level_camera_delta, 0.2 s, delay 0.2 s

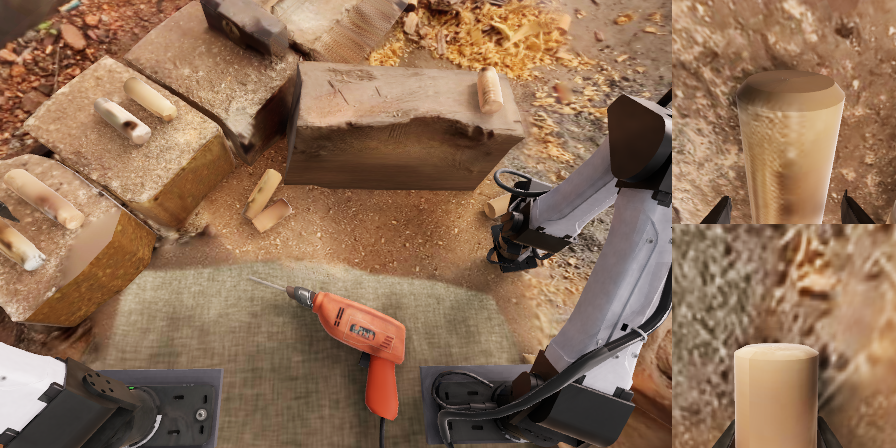R 402 761 222, 38 92 7, 12 3 -99, 41. L -582 588 206, 0 100 0, 56 0 83, 62. Camera 768, 1 93 36, 100 -2 0

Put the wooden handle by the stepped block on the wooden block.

R490407508501492499484 L578426505504520501501
